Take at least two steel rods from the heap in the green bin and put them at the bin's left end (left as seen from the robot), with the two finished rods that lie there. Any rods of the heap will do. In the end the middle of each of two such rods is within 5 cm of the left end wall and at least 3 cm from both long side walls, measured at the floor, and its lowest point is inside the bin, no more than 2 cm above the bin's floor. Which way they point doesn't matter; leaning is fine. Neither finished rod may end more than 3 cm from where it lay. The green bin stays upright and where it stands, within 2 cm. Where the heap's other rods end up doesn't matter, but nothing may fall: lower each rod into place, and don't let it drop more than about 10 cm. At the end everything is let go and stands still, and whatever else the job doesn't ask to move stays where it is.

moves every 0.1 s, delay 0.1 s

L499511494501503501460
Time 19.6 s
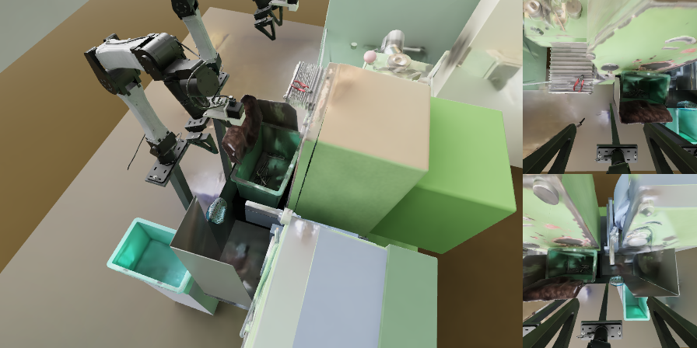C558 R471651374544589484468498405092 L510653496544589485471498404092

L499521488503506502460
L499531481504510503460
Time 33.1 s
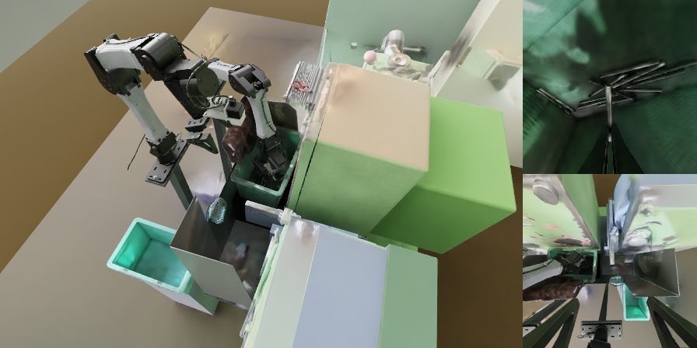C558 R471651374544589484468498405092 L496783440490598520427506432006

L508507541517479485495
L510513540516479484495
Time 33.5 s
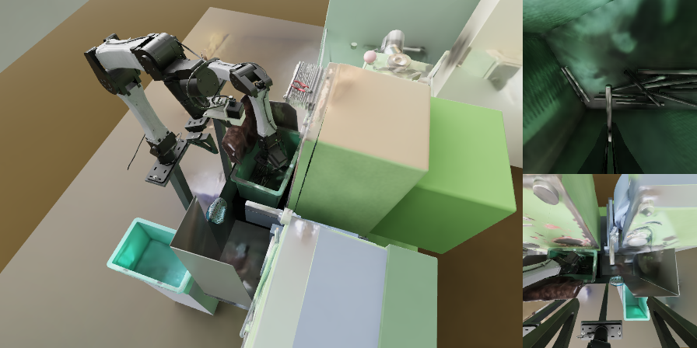C558 R471651374544589484468498405092 L500783448498595531445525420006

L505531544516483484495
L503529537513487486495
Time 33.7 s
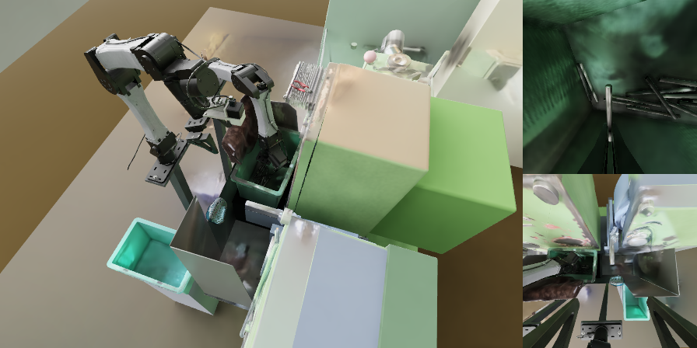C558 R471651374544589484468498405092 L502786453502593537454534418006

L504524529510489487495
L506521523508491487495
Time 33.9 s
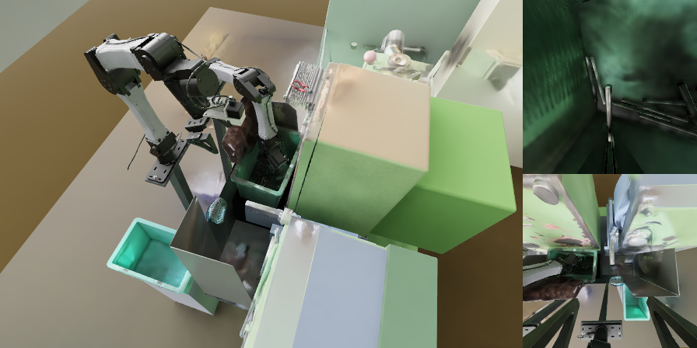C558 R471651374544589484468498405092 L502789459504590544463542417006

L506520520507492488495
L504519518506494490495
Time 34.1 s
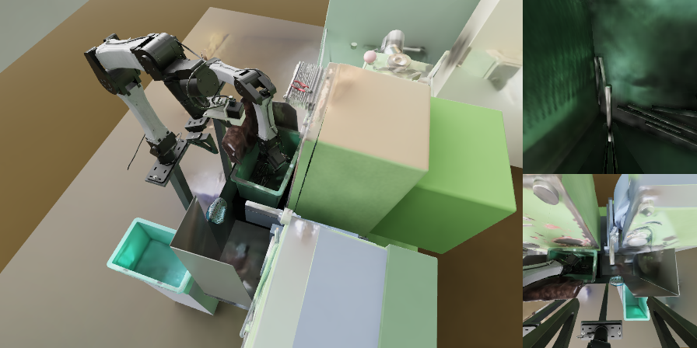C558 R471651374544589484468498405092 L503790460506589546467545417006

L503518513504496493495
L503518509503498494495
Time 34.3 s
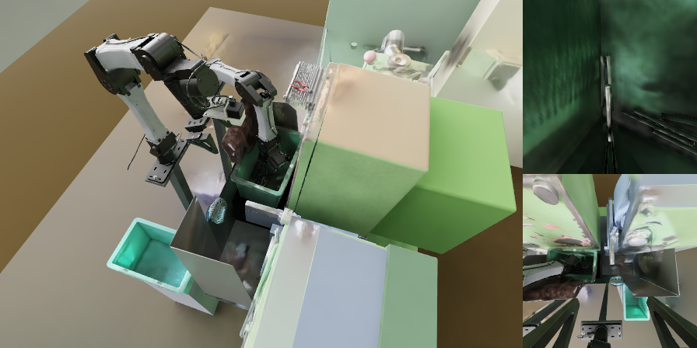C558 R471651374544589484468498405092 L503792463507587548472548417006

L503520507502499495495
L501519507503500496495
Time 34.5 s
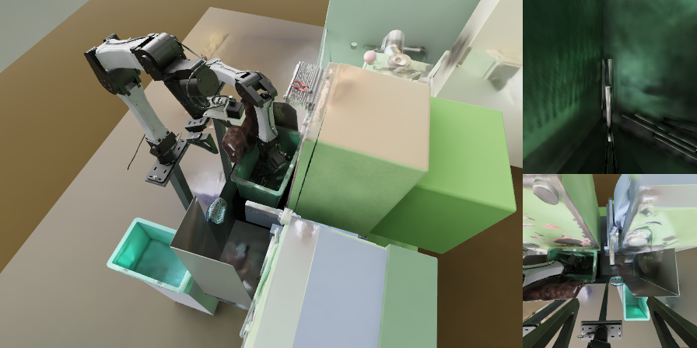C558 R471651374544589484468498405092 L504792462508587548473548417006

L500519508503500497495
L499518508503500497495
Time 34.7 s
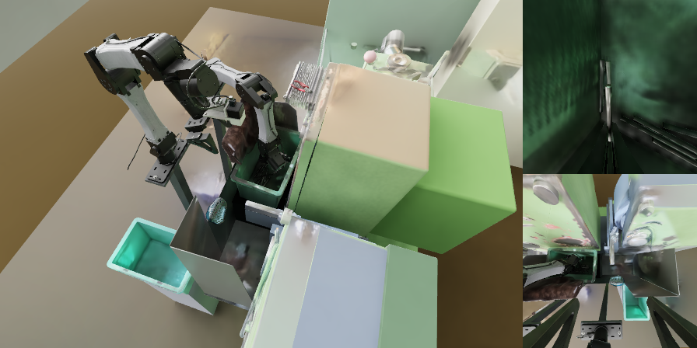C558 R471651374544589484468498405092 L504794462508587548473548417006

L499516508503500498495
L498514509503500498495
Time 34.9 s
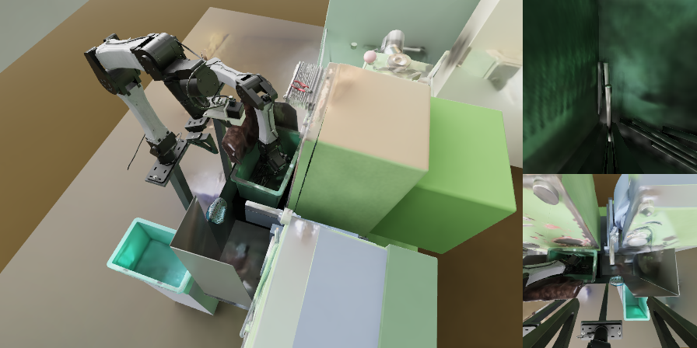C558 R471651374544589484468498405092 L504795462508587548474548417006

L498512509503500498495
L498512510503500498495
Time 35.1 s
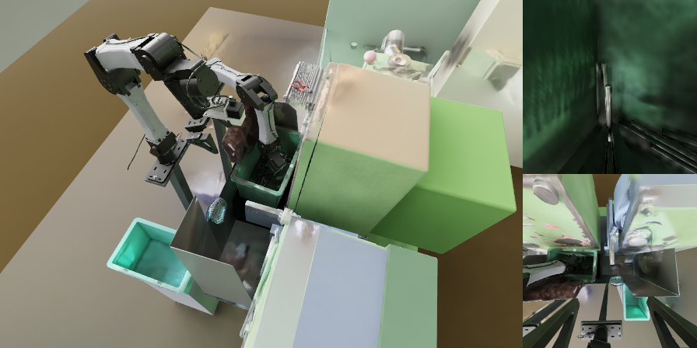C558 R471651374544589484468498405092 L504795462509587548474548417006

L498512510503500498495
L498512509503500498495
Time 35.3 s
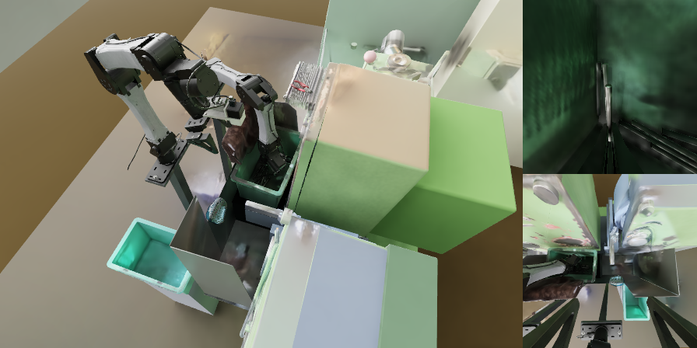C558 R471651374544589484468498405092 L504795462509587548474549417006

L498510508
L500506505
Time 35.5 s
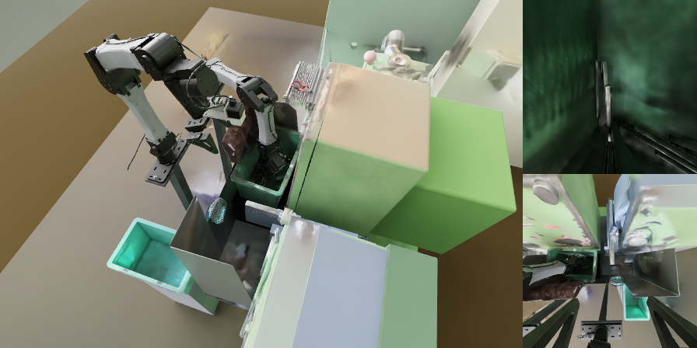C558 R471651374544589484468498405092 L504797464509586550474550417006

L502501500
L503500498
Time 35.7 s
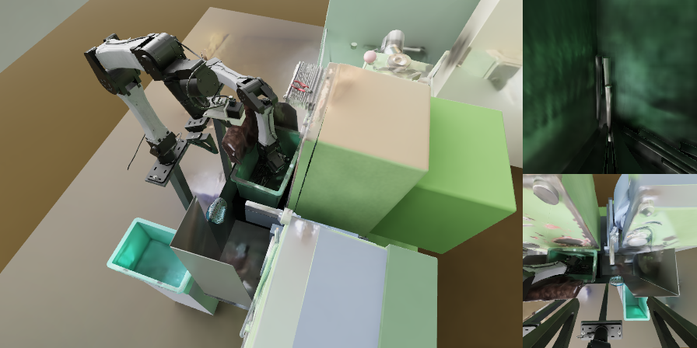C558 R471651374544589484468498405092 L503798465509586551474551418006

L501500499
hold
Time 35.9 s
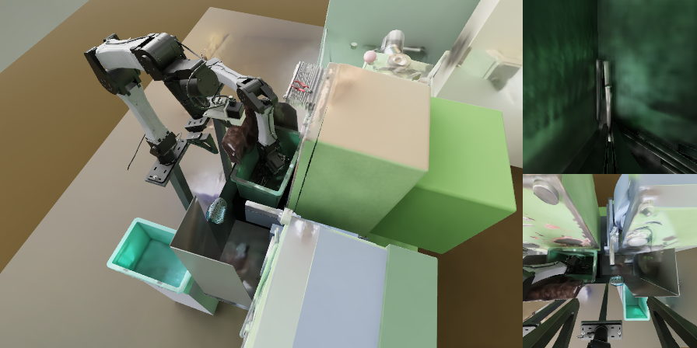C558 R471651374544589484468498405092 L504798464510586550475551418006

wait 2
L499499500500500500514
L499499500500500500509
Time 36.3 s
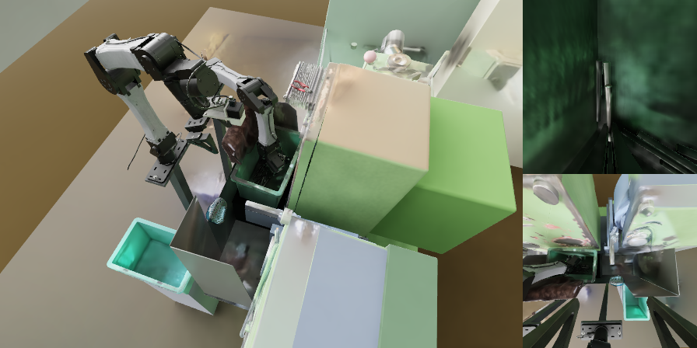C558 R471651374544589484468498405092 L504798464510586550475551418007

L499499500500500500506
hold
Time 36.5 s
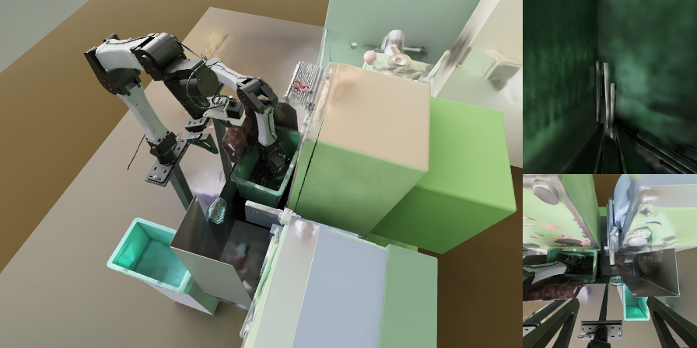C558 R471651374544589484468498405092 L504798464510586550475551418015

hold
hold
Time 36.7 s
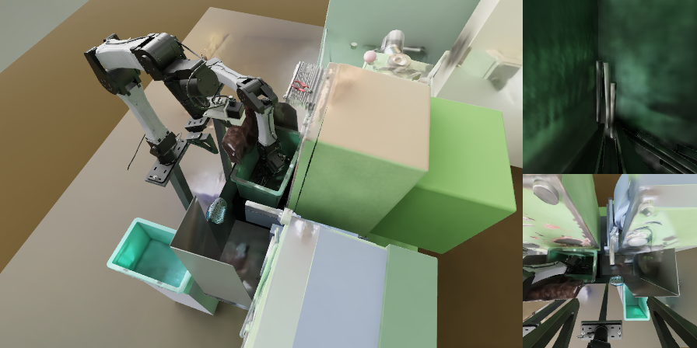C558 R471651374544589484468498405092 L504798464510586550475551418015

hold
L502495497499501500500
L504490493498501499500
L504485493
L504479492
L501471481493495499523
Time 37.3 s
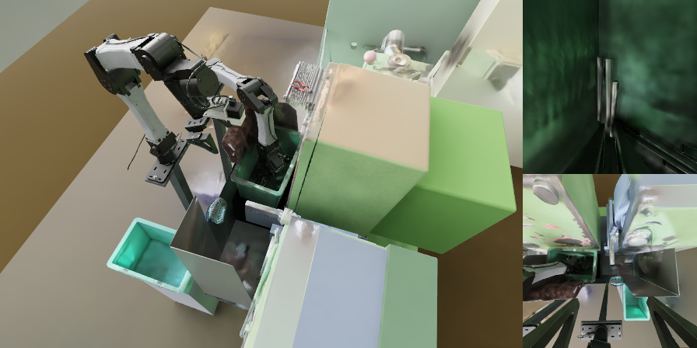C558 R471651374544589484468498405092 L503798465510586551475552418015

L499465469487489500523
L495464460482484501512
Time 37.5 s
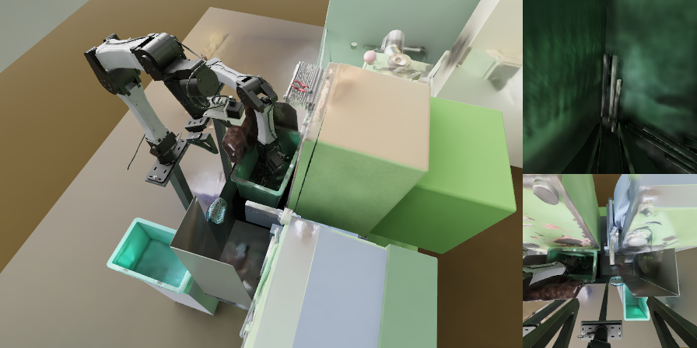C558 R471651374544589484468498405092 L503795465510586550477551417030

L489466458480481504500
L483473458480481506500
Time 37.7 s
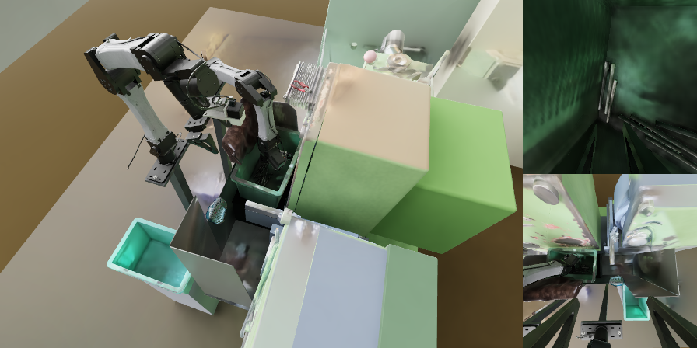C558 R471651374544589484468498405092 L505791459508590543485544411037

L479478459481480508500
L477487459481480509500
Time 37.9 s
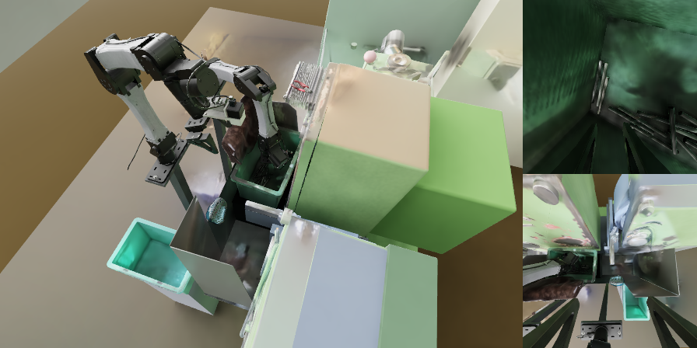C558 R471651374544589484468498405092 L504788455504593535493536407037

L477493459481480509500
L479501458481480509500
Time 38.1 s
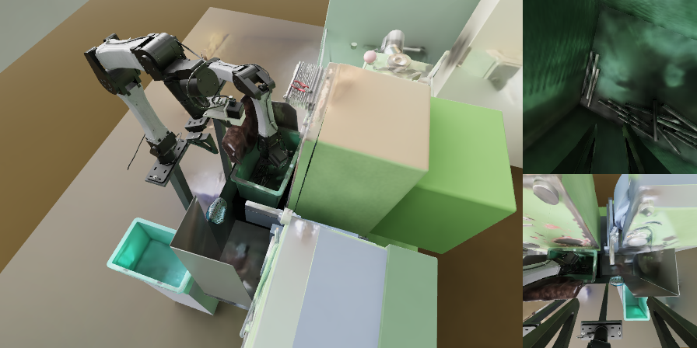C558 R471651374544589484468498405092 L501788451499596529501529404037

L482507456480480509500
L487506461483485507500
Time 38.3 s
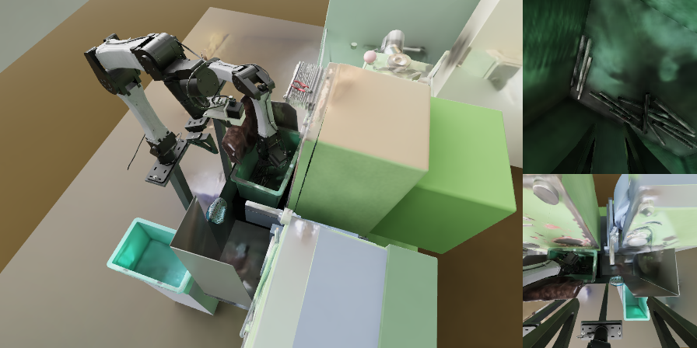C558 R471651374544589484468498405092 L498789446492597521513522403037

L489510463484488507500
L490513467485490507500
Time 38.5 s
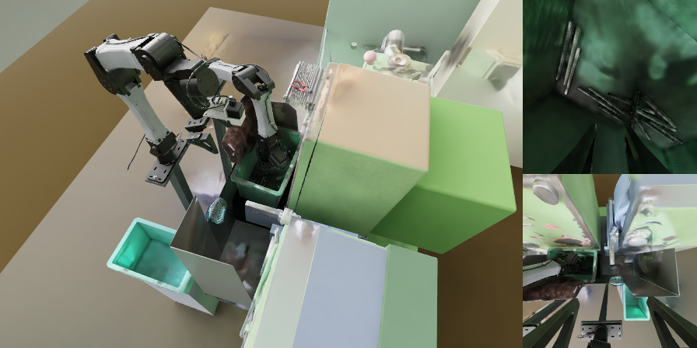C558 R471651374544589484468498405092 L498789443490598516518517403037

L489516470486491507500
L489513475489493507500
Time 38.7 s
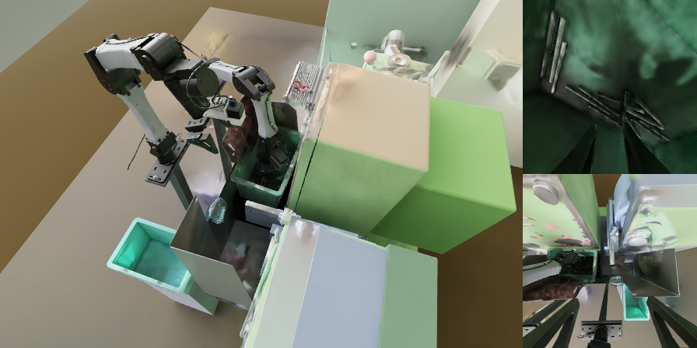C558 R471651374544589484468498405092 L498791440489599510523513403037

L490512479491495505500
L492511482492498504500
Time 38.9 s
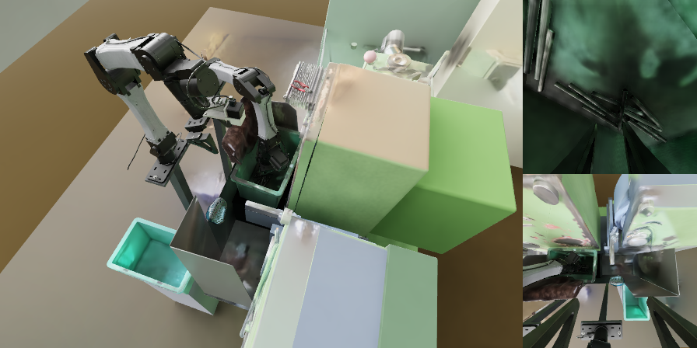C558 R471651374544589484468498405092 L497793439487599507526510404037

L492511484493499504500
L491512486494500504500
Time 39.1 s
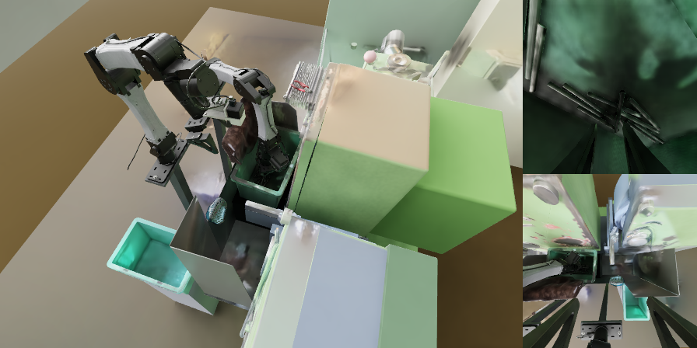C558 R471651374544589484468498405092 L497794438486599505528509404037

L492511487495501504500
L492511487495501503500
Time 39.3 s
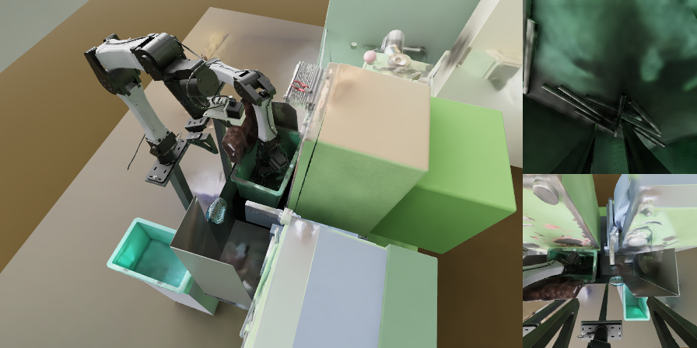C558 R471651374544589484468498405092 L497796438486599505528509405037

L492509486495501503500
L492506487495501503500
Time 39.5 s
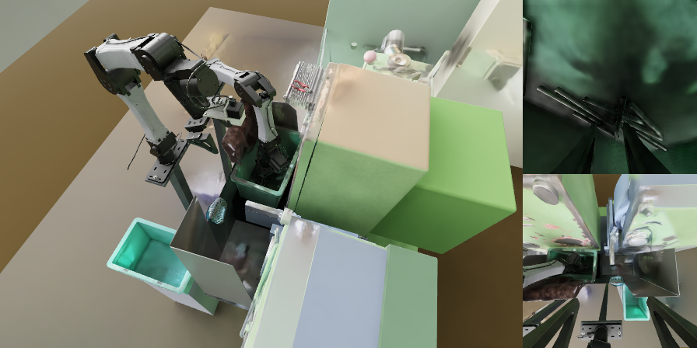C558 R471651374544589484468498405092 L496797438486599505528509405037

L493504487495501503500
L493503487495501503500
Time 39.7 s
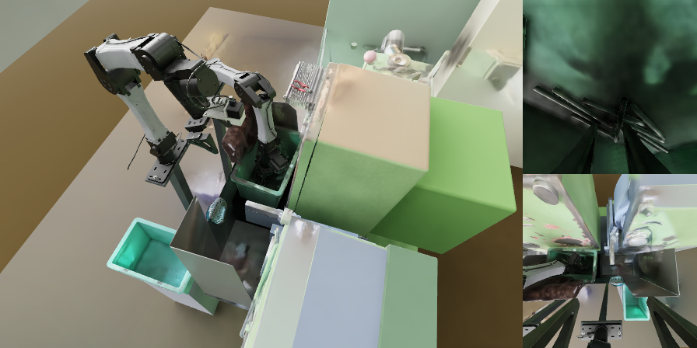C558 R471651374544589484468498405092 L496797438486599505529509405037

L493503487495501503500
L493503488495501504500
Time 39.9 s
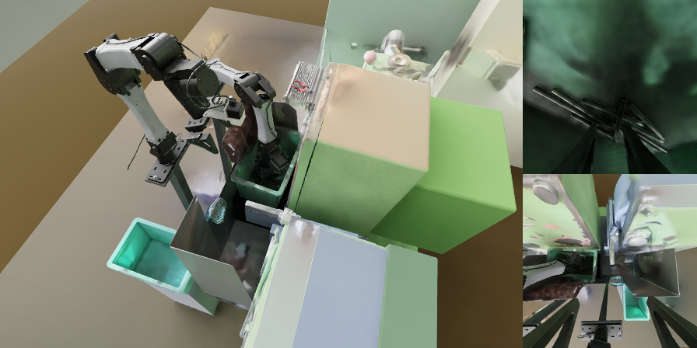C558 R471651374544589484468498405092 L496797437486599504529508405037

L493502490496501503500
L494502493497501503500
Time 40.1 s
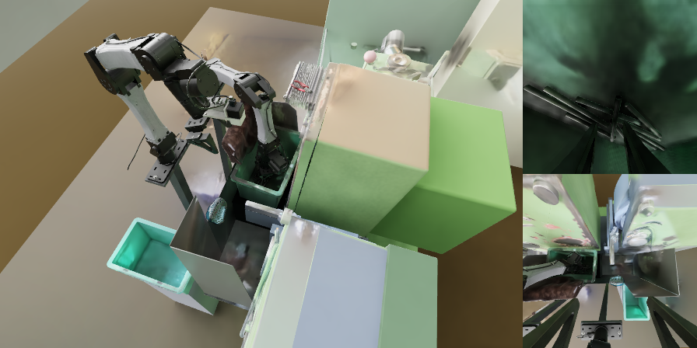C558 R471651374544589484468498405092 L496798436485599502528507404037

L495501497
L497501499
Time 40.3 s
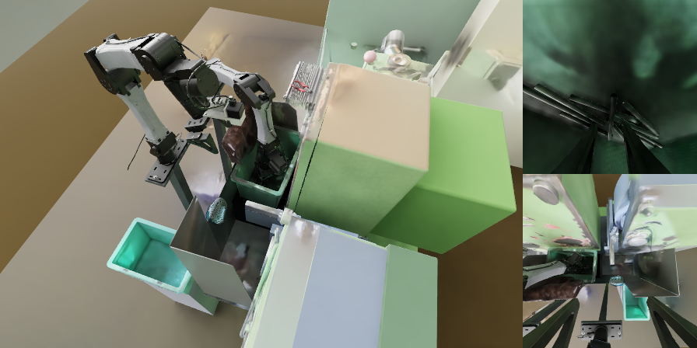C558 R471651374544589484468498405092 L495798434484599501528505404037

L498501501
L499501501
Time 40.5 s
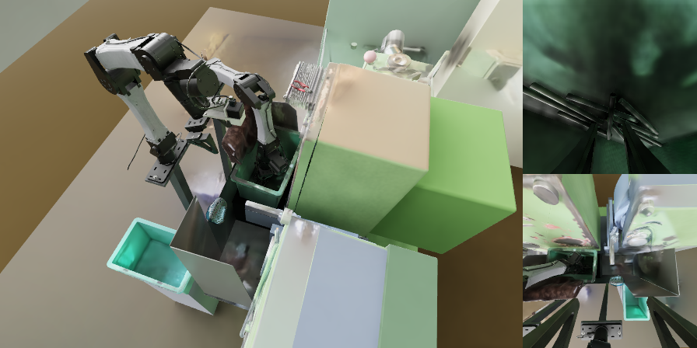C558 R471651374544589484468498405092 L495798434483599500528505404037

L499501502
L499501502
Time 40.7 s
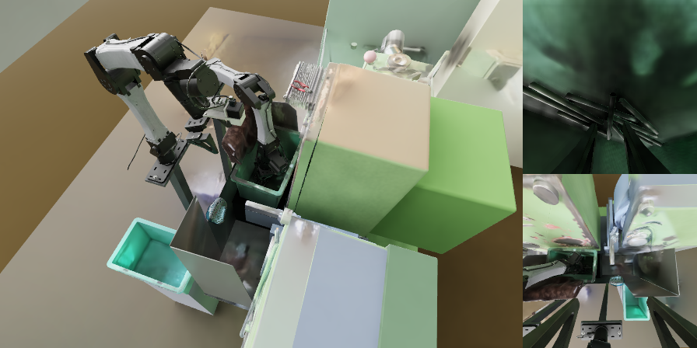C558 R471651374544589484468498405092 L495798434483599500528505404037

L499501502
L499501502
hold
L499501502
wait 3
L499502501501501500478
